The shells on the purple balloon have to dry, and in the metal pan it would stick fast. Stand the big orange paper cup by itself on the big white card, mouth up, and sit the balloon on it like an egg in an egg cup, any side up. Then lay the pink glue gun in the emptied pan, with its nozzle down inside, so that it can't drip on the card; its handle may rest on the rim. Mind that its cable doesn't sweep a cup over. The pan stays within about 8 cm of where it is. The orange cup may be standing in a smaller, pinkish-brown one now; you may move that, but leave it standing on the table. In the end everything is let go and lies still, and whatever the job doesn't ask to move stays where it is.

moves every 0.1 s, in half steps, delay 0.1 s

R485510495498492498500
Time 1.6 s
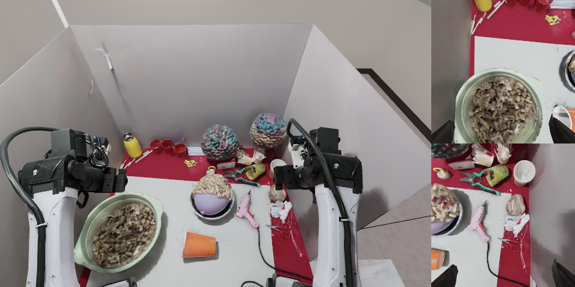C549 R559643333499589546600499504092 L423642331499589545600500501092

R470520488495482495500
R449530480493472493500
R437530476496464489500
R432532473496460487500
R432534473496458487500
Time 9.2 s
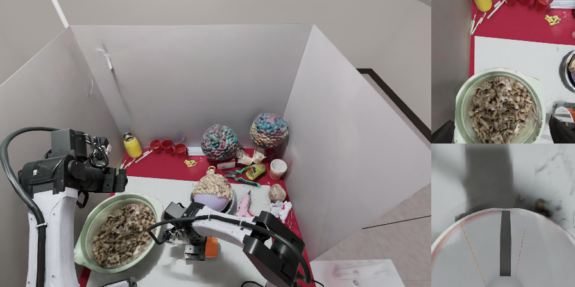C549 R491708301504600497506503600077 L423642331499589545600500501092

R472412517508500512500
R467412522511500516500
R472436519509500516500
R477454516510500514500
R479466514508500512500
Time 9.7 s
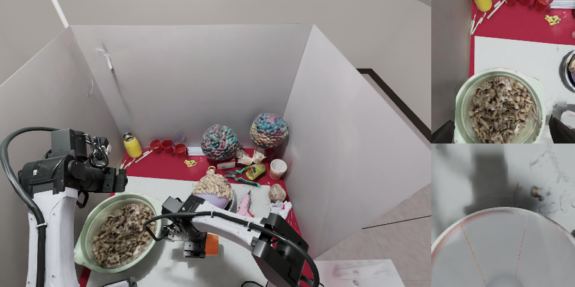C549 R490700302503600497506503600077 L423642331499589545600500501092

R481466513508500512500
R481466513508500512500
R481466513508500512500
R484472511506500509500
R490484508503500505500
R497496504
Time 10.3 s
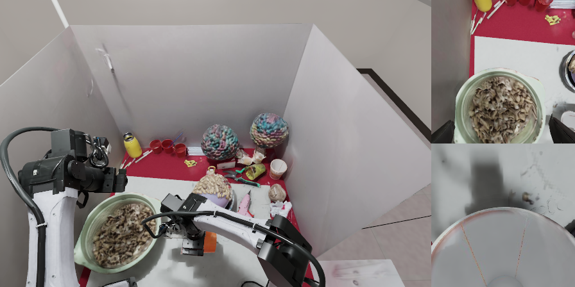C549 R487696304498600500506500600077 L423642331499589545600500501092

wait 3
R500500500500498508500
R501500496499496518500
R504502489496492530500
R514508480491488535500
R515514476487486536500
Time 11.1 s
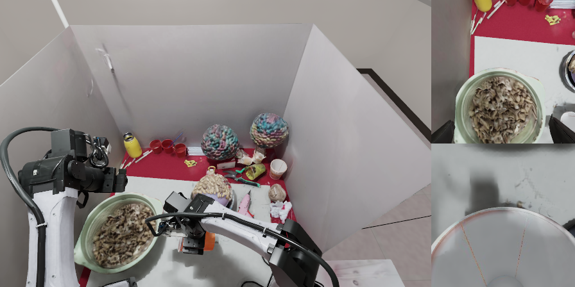C549 R486694304483598503505498600077 L423642331499589545600500501092

R514514472486482540500
R512516470486482542500
R511514465485480544500
R509514463485480546500
R507514463483478546500
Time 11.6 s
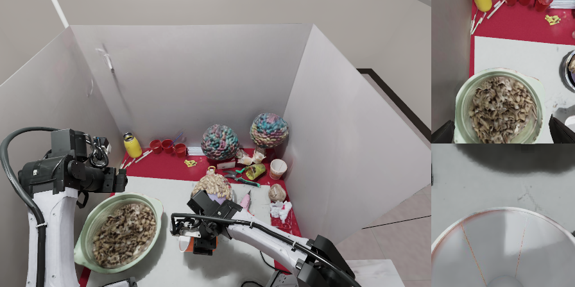C549 R487694303454589499499500600077 L423642331499589545600500501092

R508512461483478548500
R506510460485478548500
R504508458484478550500
R504506458484476550500
R504506458484476550500
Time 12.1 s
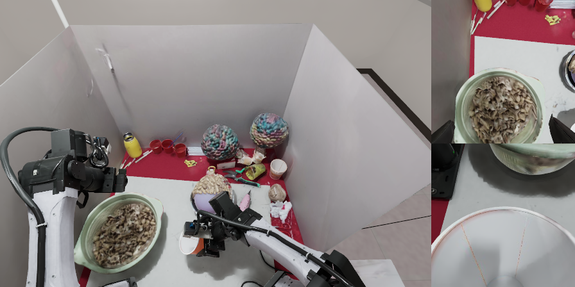C549 R488694301429570492490502600077 L423642331499589545600500501092

R506504456486478552500
R506502456486478554500
R509500455484478554500
R509502455484478552500
R511506451480478549500
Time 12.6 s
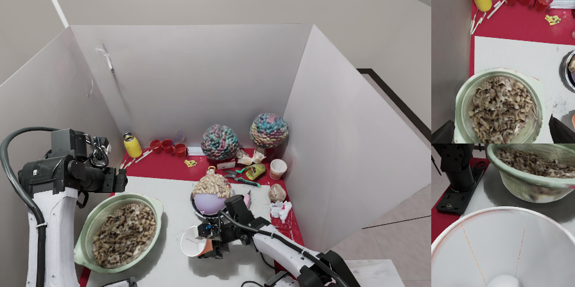C549 R487693300411542485481496598077 L423642331499589545600500501092

R513518452478480543500
R515526454477480536500
R515534456473486521500
R516532460475490512500
R515528466477492506500
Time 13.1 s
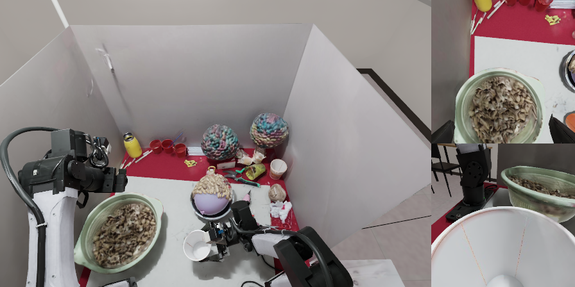C549 R487696297405521476474492596077 L423642331499589545600500501092

R514528472481494504500
R513530474483496503500
R513530474484496501500
R513528474482498499500
R513522476486498499500
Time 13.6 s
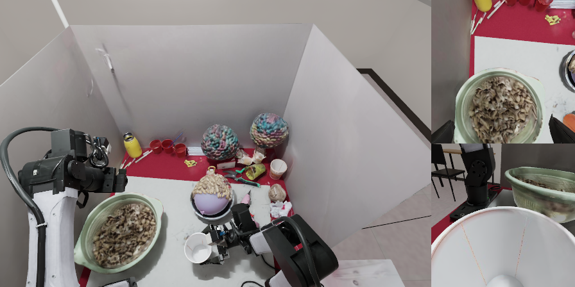C549 R487699297405518474473494596077 L423642331499589545600500501092

R513518476484498497500
R513514476486498497500
R512512478488498500500
R512512478490498500500
R512512478488498500500
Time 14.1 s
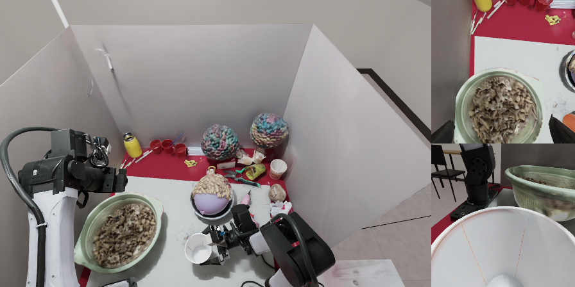C549 R487700296405517474473496596077 L423642331499589545600500501092

R510510481490498498500
R506508489492498498500
R505506493
R503506496
R500506498
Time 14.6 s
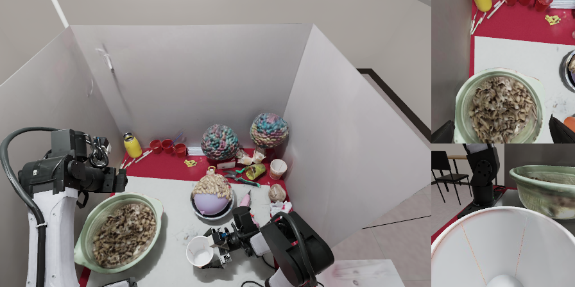C549 R488700294405516472472500596077 L423642331499589545600500501092

R500506498
R500504500
R500504500
R500504500
R500504500
R500504500
R500504500
R500504500
hold
R500504500500502498515
R500504500500502498516
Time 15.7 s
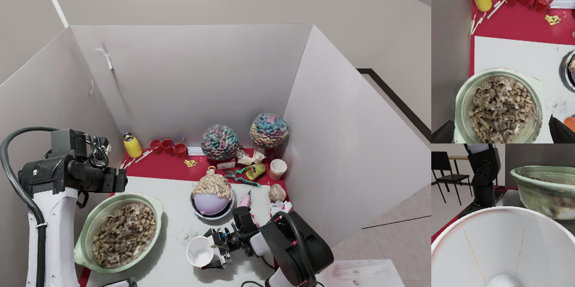C549 R489701293405517473472501596082 L423642331499589545600500501092

R500498502502500500509
R497488506503498505500
R495486505503496507500
R495486505505496507500
R504486509504500501500 L511510504502508498500
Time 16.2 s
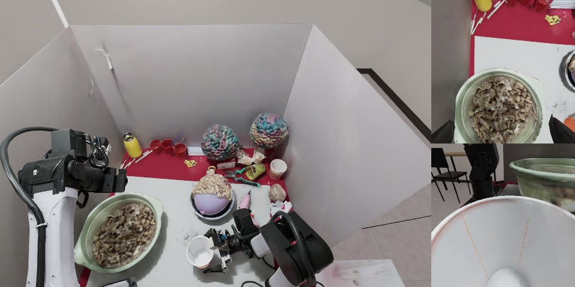C549 R489703293405519473473502596091 L423642331499589545600500501092

R514488511505504495500 L521520508503518496500
R521484516514510492500 L539532511505530495500
R526484525522512490500 L553534512510540492500
R533490529523516484500 L563538512512548490500
R536492533528516481500 L567538513512552488500
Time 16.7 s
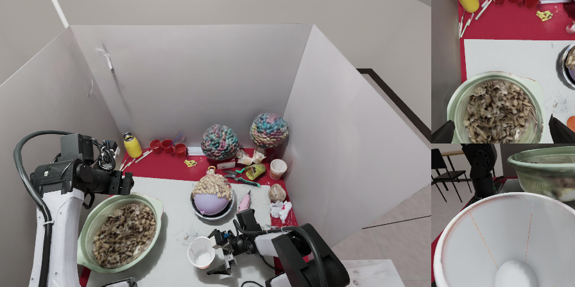C549 R495702292406526477479512597091 L427650334508588546599498487092

R541494540529518477500 L571542514512556488500
R544494545527518475500 L573542514512556488500
R549494552525518476500 L575540512512558488500
R552494559525516476500 L575538512512558488500
R554492567523514478500 L573540514513556486500
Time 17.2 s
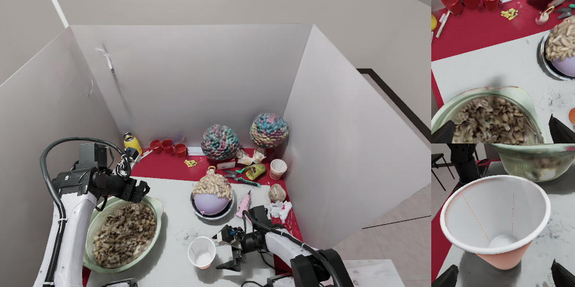C549 R504701298410542491495509599091 L439660338528585545590494456092

R557490574520514479500 L573544514513556486500
R560490579518514481500 L571548514511556486500
R561490577516512483500 L571546512509556485500
R546494558513508486500 L555532509508544489500
R546494558511508486500 L556532507508542489500
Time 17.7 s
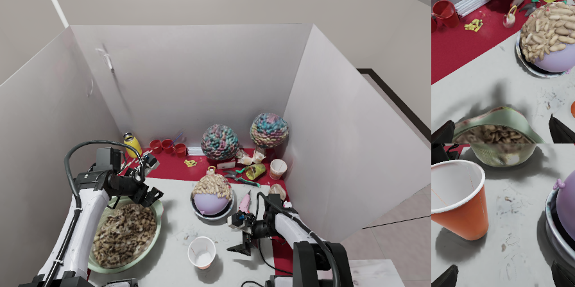C549 R515699312415552504507503600091 L449670342546580538572491431092

R549492560507510485500 L557534509510544488500
R542492555507510487500 L550530506508538489500
R544492557504510489500 L552536506507540487500
R545492562500510488500 L557536509511544486500
R537492552502508490500 L548530505509536487500
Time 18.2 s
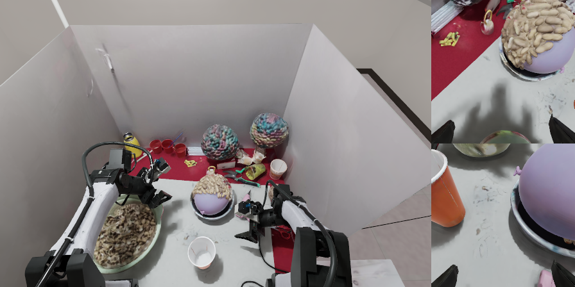C549 R523697323419558510514502599091 L457677345557576530555492417092

R528492556503502493500 L550532504507540487500
R520492563501500494500 L558532507511544486500
R513490582501494496500 L566542515513552484500
R501490578500490500500 L564536514515552485500
R497492557502490500500 L550516514515540487500
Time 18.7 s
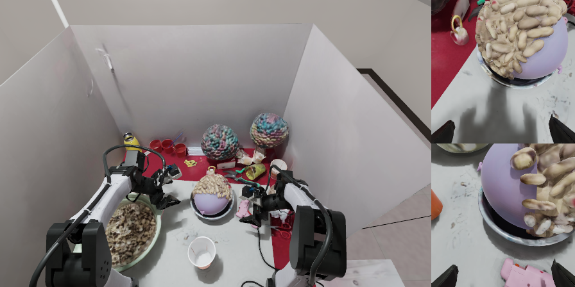C549 R527696337420560510514502599091 L467688346567573514531489406092

R488494542504488503500 L543502519519536485500
R479492535504486503500 L541498520519532485500
R477492536503484505500 L541504518515530487500
R480492529501486504500 L536502515512526488500
R483492525503490505500 L530496514512522488500
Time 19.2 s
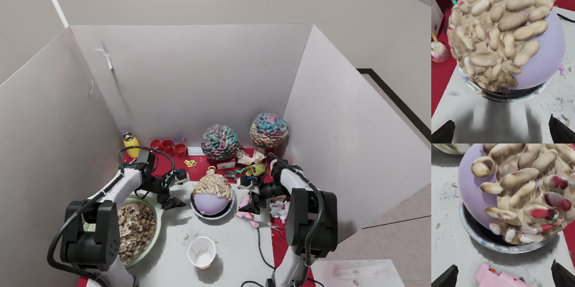C549 R526696344419559504507503600091 L473693348571570505514492401092

R482492521503490505500 L526494513510518488500
R482492519503492507500 L525494509508516489500
R482492519503492507500 L525496507506514489500
R482492519501492506500 L525496507506514491500
R482492519501492506500 L523496508506514491500
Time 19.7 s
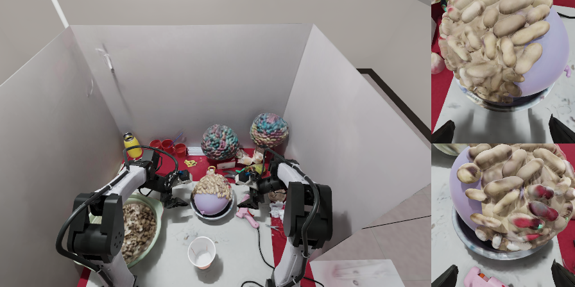C549 R524695348419558501503502600091 L475695349573568502506496400092

R485494513503494505500 L519492508506512491500
R488494508501496504500 L515490505504508491500
R489494504 L513488505504506491500
R489494504 L513488505504504491500
R489496504 L513488505503504493500
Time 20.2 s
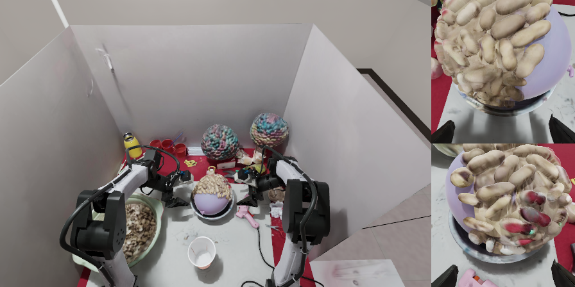C549 R523695349418558500501502600091 L476695350573568500503497400092

R489494504 L514488503502504492500
R491496502 L512490502501504494500
R496496501 L507494503
L504498501
hold
